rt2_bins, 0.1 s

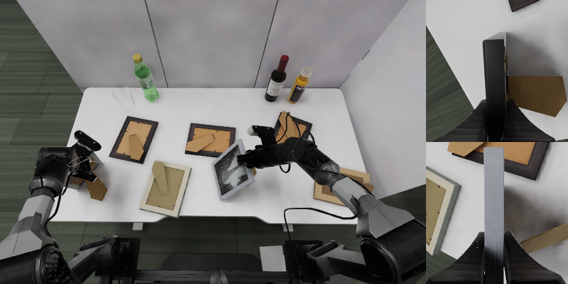R 276 -92 162, 19 53 -83, 22 -85 -49, 13. L 243 435 161, 22 34 -91, -45 -80 -41, 13. Camera 3 -5 848, 44 2 -90, 3 -100 -1

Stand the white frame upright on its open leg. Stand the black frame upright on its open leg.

0 128 128 128 128 128 128 255 128 129 128 130 127 128 255
